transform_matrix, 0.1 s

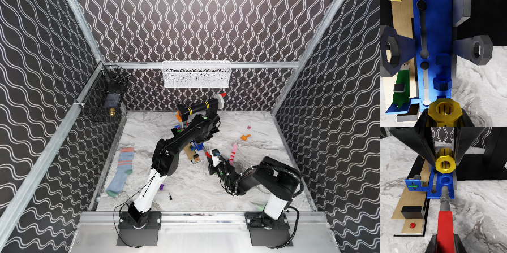R 310 -48 70, 84 42 -34, 44 -90 -2, 16. L 409 0 107, 27 4 -96, 43 -90 9, 30. Camera -125 62 900, 63 0 -78, 0 -100 0
right matrix: 0.316 0.441 0.840 0.310 0.136 -0.898 0.419 -0.048 0.939 -0.018 -0.344 0.070; gripper: 0.016
left matrix: 0.862 0.426 0.274 0.409 0.433 -0.901 0.036 0.000 0.262 0.087 -0.961 0.107; gripper: 0.030

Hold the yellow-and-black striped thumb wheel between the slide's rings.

right matrix: 0.324 0.435 0.840 0.313 0.135 -0.900 0.414 -0.047 0.937 -0.021 -0.350 0.070; gripper: 0.000
left matrix: 0.859 0.432 0.274 0.413 0.441 -0.897 0.030 0.001 0.259 0.095 -0.961 0.107; gripper: 0.000
